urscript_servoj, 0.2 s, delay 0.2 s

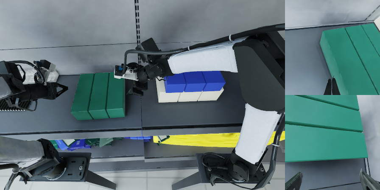R joints 43 112 75 -13 -20 -49, 327 71 98, 21 66 -72, 95 4 31, 91. L joints 30 77 36 -20 44 29, 298 348 100, 65 -42 -64, -30 -91 30, 0. Camera -83 2 571, 59 1 -80, 1 -100 -1
servoj([0.7473, 1.9516, 1.3041, -0.2313, -0.3406, -0.8573]) # right
rq_move(3) # right
servoj([0.5217, 1.3432, 0.6206, -0.3562, 0.7628, 0.5056]) # left
rq_move(255) # left

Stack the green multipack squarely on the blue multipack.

servoj([0.7485, 1.9856, 1.3147, -0.2410, -0.3439, -0.8635]) # right
rq_move(0) # right
servoj([0.5298, 1.4404, 0.6197, -0.3328, 0.7736, 0.5101]) # left
